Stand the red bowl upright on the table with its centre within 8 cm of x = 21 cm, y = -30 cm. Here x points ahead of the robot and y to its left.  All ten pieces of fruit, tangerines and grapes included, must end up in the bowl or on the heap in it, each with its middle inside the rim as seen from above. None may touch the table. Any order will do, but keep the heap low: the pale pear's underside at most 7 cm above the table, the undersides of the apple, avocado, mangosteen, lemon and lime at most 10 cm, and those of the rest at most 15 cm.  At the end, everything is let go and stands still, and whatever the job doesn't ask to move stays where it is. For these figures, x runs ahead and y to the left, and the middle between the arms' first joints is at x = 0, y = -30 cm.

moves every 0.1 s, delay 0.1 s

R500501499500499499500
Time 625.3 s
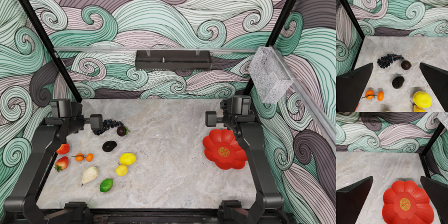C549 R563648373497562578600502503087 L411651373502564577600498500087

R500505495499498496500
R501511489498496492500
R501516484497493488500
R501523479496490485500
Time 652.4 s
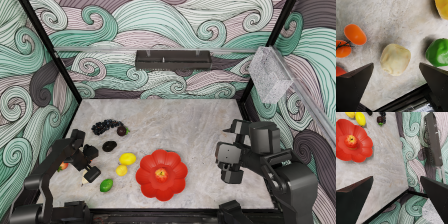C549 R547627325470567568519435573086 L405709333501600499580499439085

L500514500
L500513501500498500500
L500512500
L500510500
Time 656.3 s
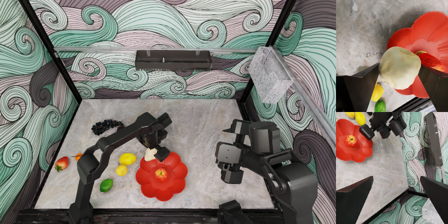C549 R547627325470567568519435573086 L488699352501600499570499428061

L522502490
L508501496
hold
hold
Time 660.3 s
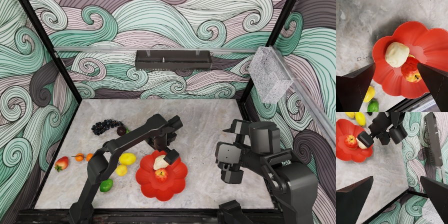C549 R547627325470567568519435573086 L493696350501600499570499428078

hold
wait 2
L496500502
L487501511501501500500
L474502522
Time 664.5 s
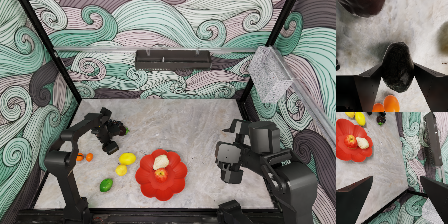C549 R547627325470567568519435573086 L419717372501600499563499422049

L500500500500500500460
L500494500
L500488500
L500484500
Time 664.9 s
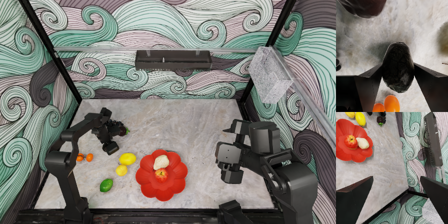C549 R547627325470567568519435573086 L419714373501600500563499422049

L500484500
L500485499
L500486499
L500492499
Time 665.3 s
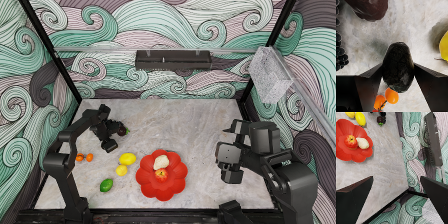C549 R547627325470567568519435573086 L419709372501600499563499422049

L500497500
hold
hold
L505499501500502500490
L519496504500507500490
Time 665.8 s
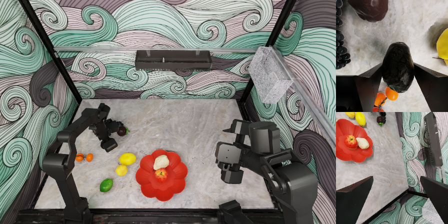C549 R547627325470567568519435573086 L419708372501600500563499422049

L538492507500514500490
L557489506500521500490
L573486502500526500490
L586485494501531500490
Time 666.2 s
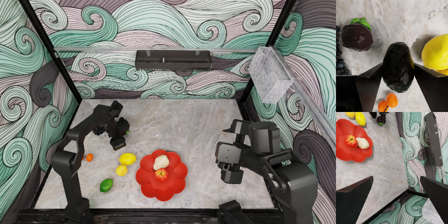C549 R547627325470567568519435573086 L440704375500600500540499408049

L594484483501533500490
L597484471501535500490
L595484459500535500490
L589485449500535500490
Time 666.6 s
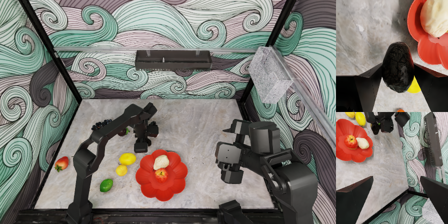C549 R547627325470567568519435573086 L478698365501600500493501400049

L579487442501533500490
L566489441501529500490
L551492446500524500490
L535494458500518500490
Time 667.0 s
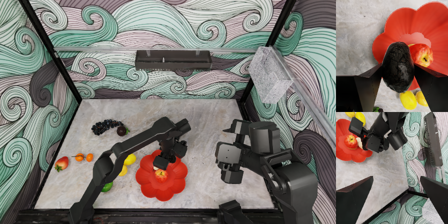C549 R547627325470567568519435573086 L507694339501600500451500413049

L521497474500510500490
L508499490500504500490
hold
hold
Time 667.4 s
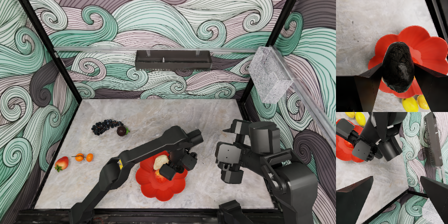C549 R547627325470567568519435573086 L511693335501600500446500416049

hold
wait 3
L500506500
L500512500
L501515500
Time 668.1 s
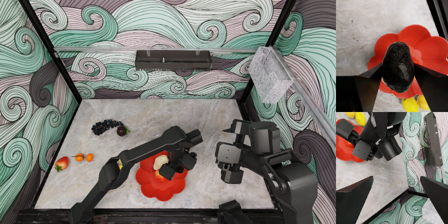C549 R547627325470567568519435573086 L511695335501600500446500416049

L501515500
L501515500
L501515500
L501513500
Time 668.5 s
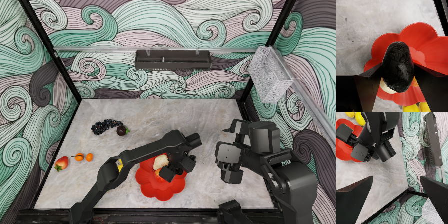C549 R547627325470567568519435573086 L511702335501600500445500416049

L501513500500500501490
L501514501
L501516500
L501515500
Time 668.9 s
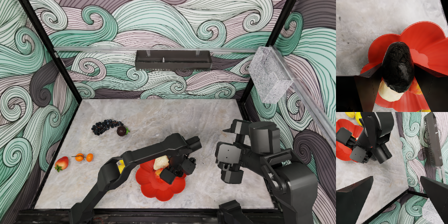C549 R547627325470567568519435573086 L511708335500600500445500416049

L501515500
L500515500499500501490
L501513500
L500508500500499501519
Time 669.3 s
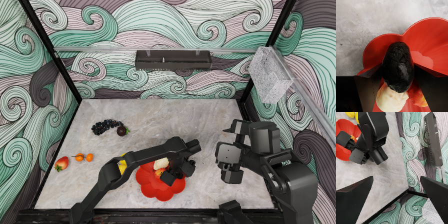C549 R547627325470567568519435573086 L511713335499600499445499416049

L500503500500500500519
L500501500500500500518
hold
hold
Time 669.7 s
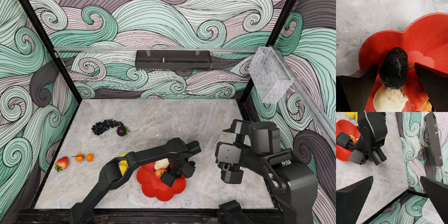C549 R547627325470567568519435573086 L511713335499600499445499416065

hold
hold
hold
L500493500
L500488500
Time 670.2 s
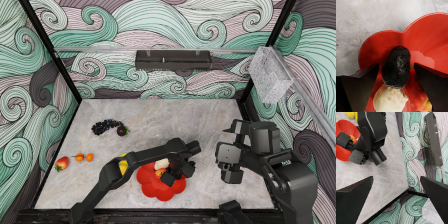C549 R547627325470567568519435573086 L511712335500600499445499416065

L500484500
L499484500
L500485500
L500485500
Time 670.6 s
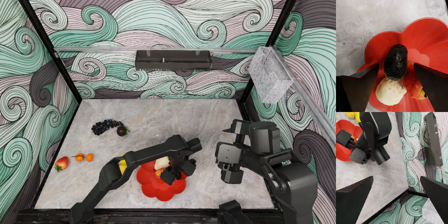C549 R547627325470567568519435573086 L511706335499600499446499416065

L499488500
L499489500500500500520
L500487500500500500520
L500491500500500500507
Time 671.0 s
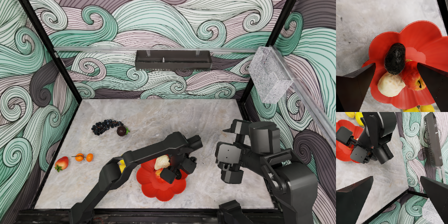C549 R547627325470567568519435573086 L511701335499600499446499416088

L500497500
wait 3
L498499502
L492500510500496500500
L484500521500491500500
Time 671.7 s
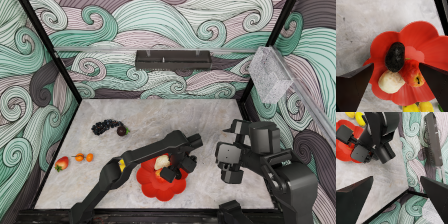C549 R547627325470567568519435573086 L510701336499600499447498415084

L476499531500486500500
L467499538500482499500
L457499545500478499500
L448499548500475500500
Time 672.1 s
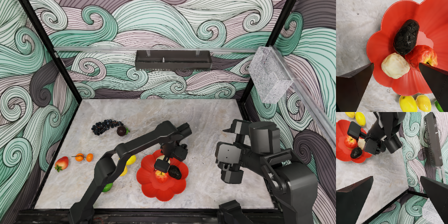C549 R547627325470567568519435573086 L495700353500600499473499404084

L438499549500472500500
L429499547500470500500
L421500542500468499500
L414500537500466499500
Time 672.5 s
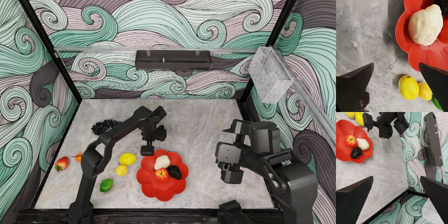C549 R547627325470567568519435573086 L465700371500600499515499401084

L409501529500464500500
L406501520499464500500
L404501510500463500500
L406502500500463499500
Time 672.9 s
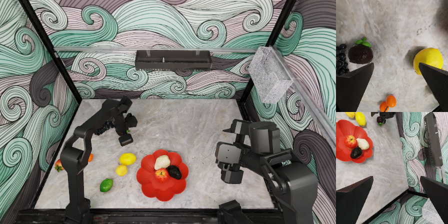C549 R547627325470567568519435573086 L432700378501600498556498417084

L408503491500464499500
L413503483500464499500
L419503475500465500500
L427504469500467500500
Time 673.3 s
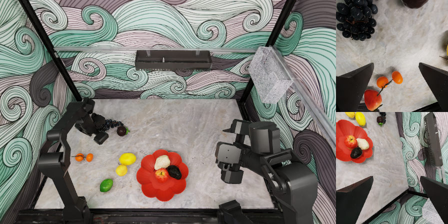C549 R547627325470567568519435573086 L394702370502600499592498461084

L436504465501469500500
L444505463501471500500
L453504464500473500500
L461503466500476500500
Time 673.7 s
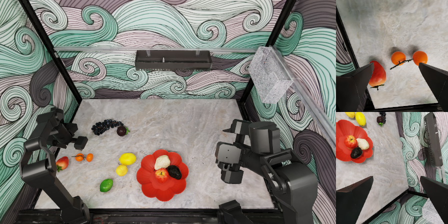C549 R547627325470567568519435573086 L374703357502600500600498495084

L469503470500480500500
L477503474500485500500
L484502482500489500500
L491501489500493500500
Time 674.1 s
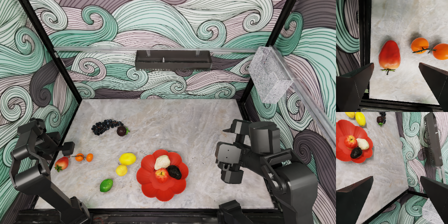C549 R547627325470567568519435573086 L364704346502600500598498519084

L496500496
hold
hold
hold
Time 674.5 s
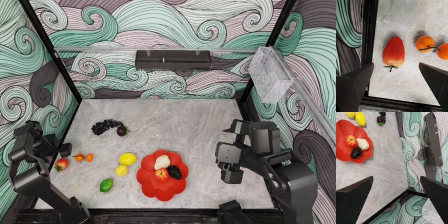C549 R547627325470567568519435573086 L364704346501600500598499520084

hold
L500504500500506505500
L500508501500511509500
L500511501499513511500
L500510501498513511500
L499512501499508507500
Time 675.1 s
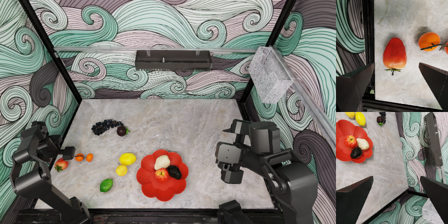C549 R547627325470567568519435573086 L364708346488599500599512505084

L498514500500502502500
L498515499
L498515500
L498515501
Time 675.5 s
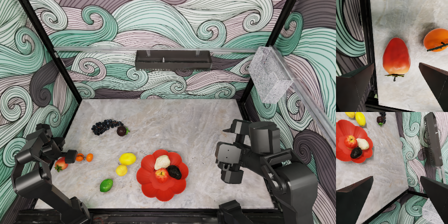C549 R547627325470567568519435573086 L363714346486599501599514502084

L498516500
L499511499
L500505499499500500460
L500501500500500500460
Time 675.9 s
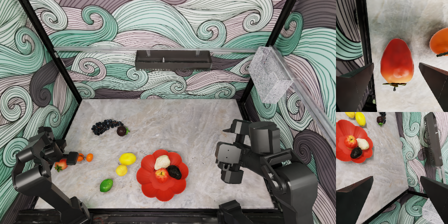C549 R547627325470567568519435573086 L362717346486599501599514503062

L500501500500500500460
L500501500500500500460
L500500500499500500460
L500501499499500499460
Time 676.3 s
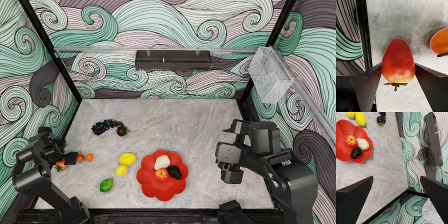C549 R547627325470567568519435573086 L362717346486599500599514503052

L500500500500500500460
L500494500
L500488499
L500485500
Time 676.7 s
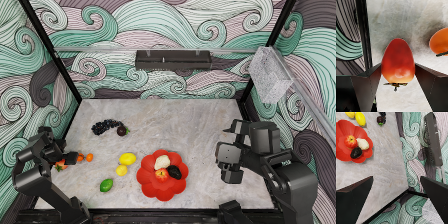C549 R547627325470567568519435573086 L362715346486599500599514502052

L500485500
L500484500
L500488500
L500489500
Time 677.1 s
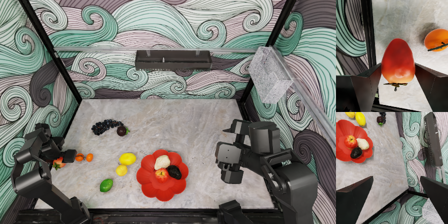C549 R547627325470567568519435573086 L362709346486599500599514502052

L500487500
L500484500
L501484500
L501484500
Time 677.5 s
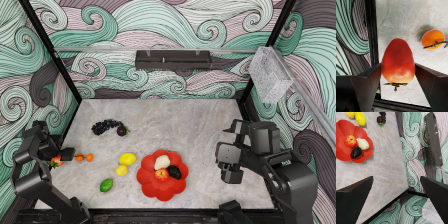C549 R547627325470567568519435573086 L362704346486599500599514502052

L500489499
L499495500
hold
hold
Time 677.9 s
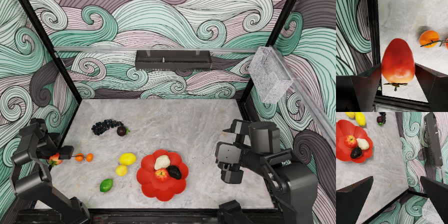C549 R547627325470567568519435573086 L362702346486599500599514502052

hold
L503499502500502500490
L510499507500507499490
L520499514499513499490
L530499521499520499490
L541498525498526499490
L551497526498531499490
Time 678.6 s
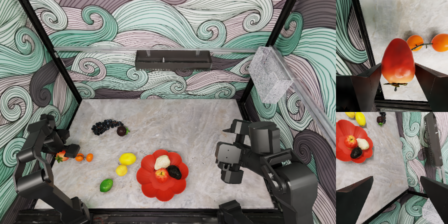C549 R547627325470567568519435573086 L376701355488599502595512471052

L561497525497535499490
L569497522497539499490
L576498517497542499490
L581497510497544499490
